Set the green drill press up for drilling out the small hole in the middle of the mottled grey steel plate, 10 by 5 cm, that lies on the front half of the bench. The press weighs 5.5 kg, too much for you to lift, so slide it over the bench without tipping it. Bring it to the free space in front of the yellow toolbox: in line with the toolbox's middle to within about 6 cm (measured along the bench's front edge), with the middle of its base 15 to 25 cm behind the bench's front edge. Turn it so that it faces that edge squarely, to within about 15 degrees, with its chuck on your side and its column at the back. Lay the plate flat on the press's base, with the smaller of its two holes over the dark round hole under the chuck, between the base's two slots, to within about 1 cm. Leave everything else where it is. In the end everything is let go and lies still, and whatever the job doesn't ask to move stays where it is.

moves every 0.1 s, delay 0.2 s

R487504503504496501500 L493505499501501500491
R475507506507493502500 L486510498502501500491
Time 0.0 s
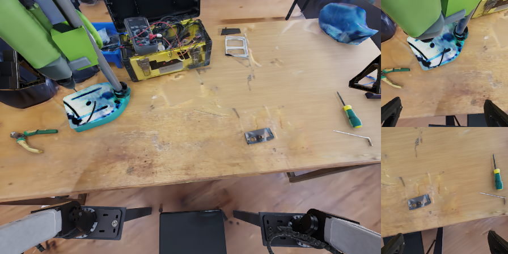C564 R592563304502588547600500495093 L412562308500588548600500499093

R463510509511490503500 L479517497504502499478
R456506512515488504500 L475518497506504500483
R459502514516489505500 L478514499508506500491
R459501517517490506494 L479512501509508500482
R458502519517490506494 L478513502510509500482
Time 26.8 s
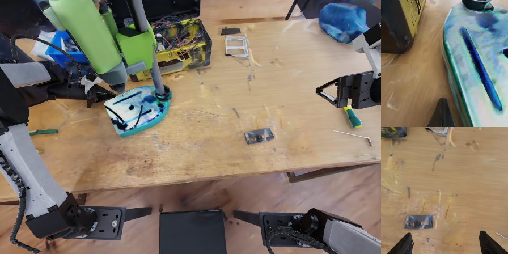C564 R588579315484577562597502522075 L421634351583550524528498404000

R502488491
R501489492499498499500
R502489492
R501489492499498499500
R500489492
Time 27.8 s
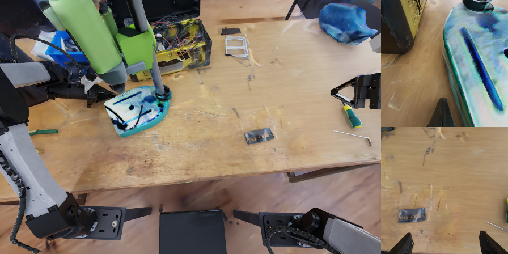C564 R594578312489580559598501517075 L421633351583550524528498404000

R493491496501497501500
R494493497501497501500
R495496498
R496496499
R498497500
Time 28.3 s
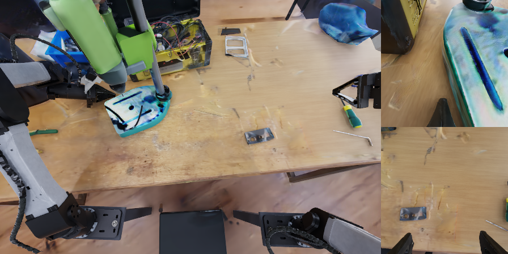C564 R594576312488580558598501519075 L421633351583550524528498404000

R499497500
R500497500
hold
hold
hold
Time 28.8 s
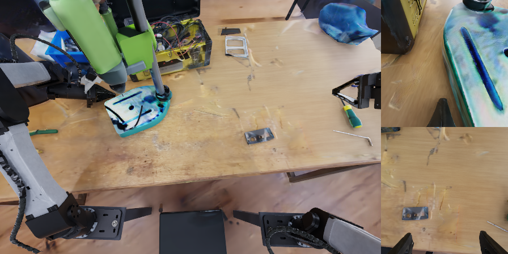C564 R593575311486580559598502520075 L421634351583550524528498404000

hold
hold
hold
L501500496
L504501491
L508501486499500500500
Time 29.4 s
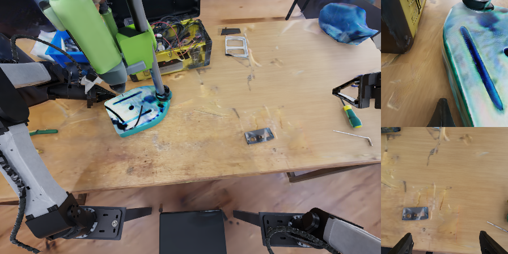C564 R593575311486580559598502521075 L421634351583550524528498404000

L509496485500500500500
L510495481498501501500
L514496474494501500500
L518497466489502498500
L521498459484502496500
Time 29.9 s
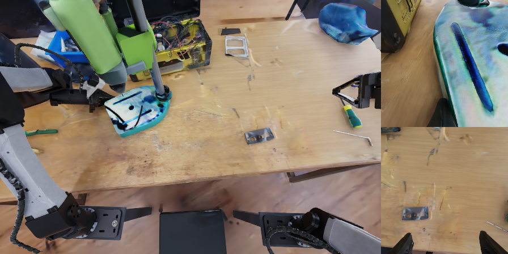C564 R593575311486580559598502521075 L423636348583549526529503404000

L525499454481502494500
L527500451479503493500
L529501449477503492500
L532502448476504492500
L534502446476505492500
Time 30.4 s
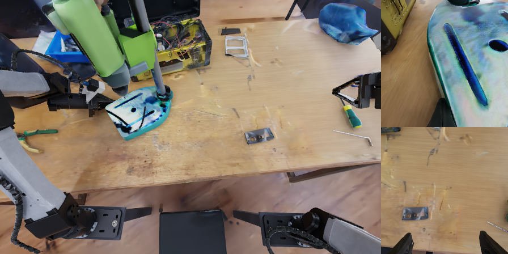C564 R593575311486580559598502521075 L424635342582550528529505404000

L536502444476505492500
L536502443476505492500
L536501443477505493500
L535500444479505494500
L533500446482505495500
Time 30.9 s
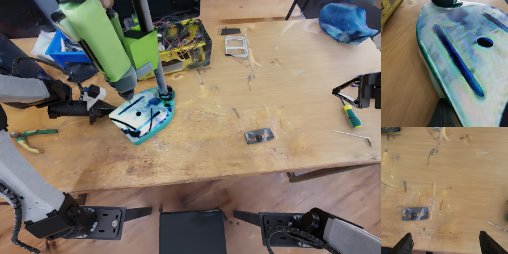C564 R593575311486580559598502521075 L428635333584548525529498404000

L532500449484505496500
L530500450485505496500
L530501452486505497500
L528500454487504497500
L529500455488504498500
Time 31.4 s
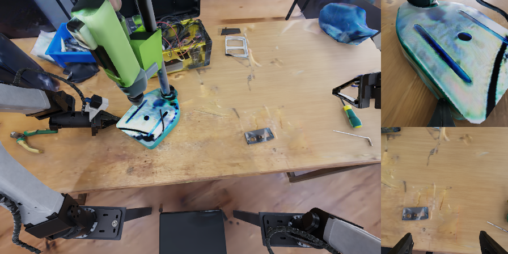C564 R593575311486580559598502521075 L434634321586546522529492405000

L529500456489504498500
L529500458490504498500
L529500460490504498500
L530499463492503498500
L530498466494503498500
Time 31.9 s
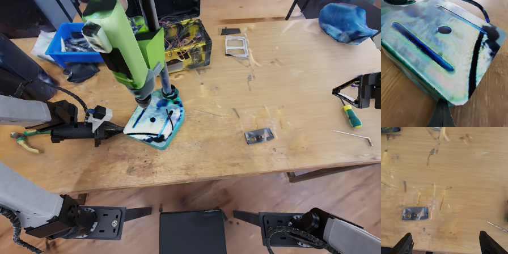C564 R593575311486580559598502521075 L439634311586547521528491405000

L528495474498502498500
L520491487504499499500
L518490493507498499500
L520489494507498499500
L522489496508498499500
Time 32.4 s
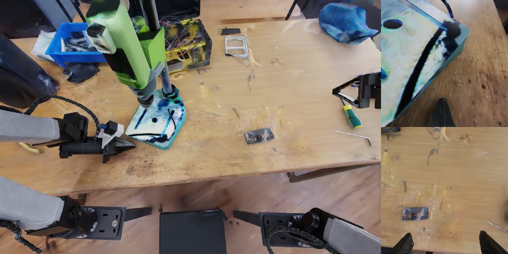C564 R593575311486580559598502521075 L450635296587548513525482405000

L522489499508498498500
L522489502509498499500
L521489505508498499500
L517489507508498499500
L514490509508497500500
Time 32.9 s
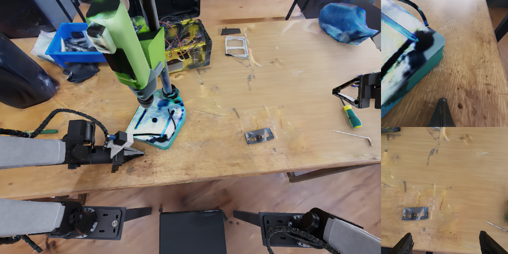C564 R593575311486580559598502521075 L459634288587547514523486404000

L512491511507497501500
L512491509507497501500
L511491510507497501500
L511492509507497501500
L512492509507497501500
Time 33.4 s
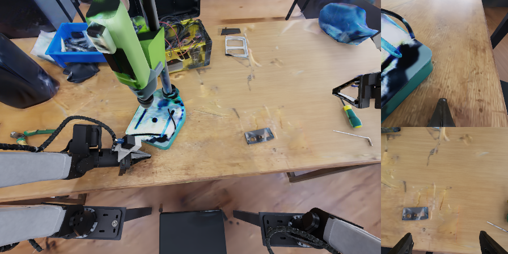C564 R593575311486580559598502521075 L465633287587547515523489403000

L511491509508497500500
L507491511507497500500
L505491512507497499500
L504491511507498499500
L505491509507498500500
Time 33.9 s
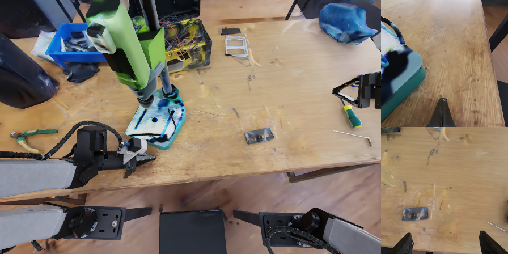C564 R593575311486580559598502521075 L469633285586547517524490403000

L500500500500500500500
L500500500
hold
L500498502
L501497503
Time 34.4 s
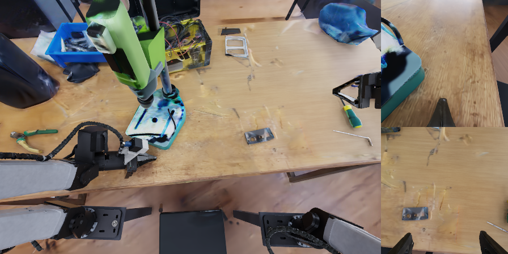C564 R593575311486580559598501520075 L470633285586548517524490404000

L501497503
L501497503
L501497503
L501497503
L500497502
L500498502
L500498501
L500498501
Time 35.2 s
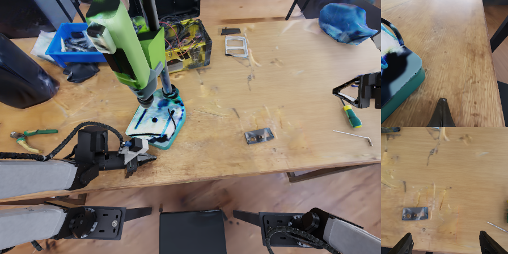C564 R593575311486580559598501520075 L470633285586548517524490403000

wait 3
L488493502502499502500
L476487503503498503500
L466482505503497505500
L463483500500499506500
L465488493496501506500
L468492494494503505500
L472493499494505504500
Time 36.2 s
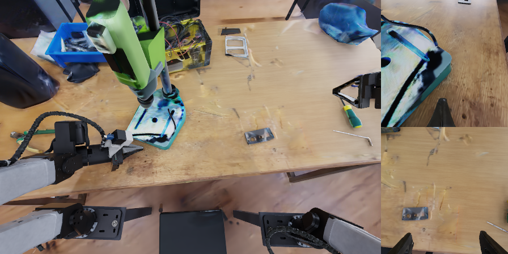C564 R593575311486580559598501520075 L458626292582549529533501405000

L474493506495505503500
L479496514495506502500
L484498519495506500500
L487500525495506500500
L491500516495504499500
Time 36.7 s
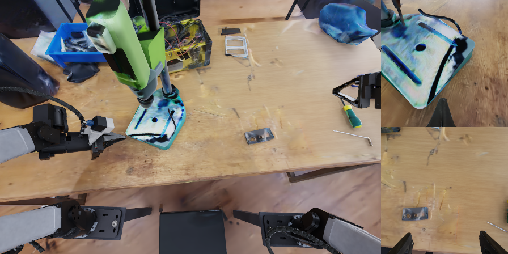C564 R593575311486580559598501520075 L445622301579554529532504405000

L492500519496504499500
L492501522495504499500
L490502531494504499500
L493501522494503499500
L497503521494503499500
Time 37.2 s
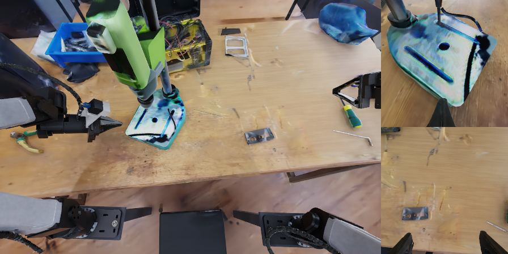C564 R593575311486580559598501520075 L439621314580554525527505404000

L500506522493503498500
L501509531493504498500
L506511534493505498500
L514512533493506497500
L517512529493506497500
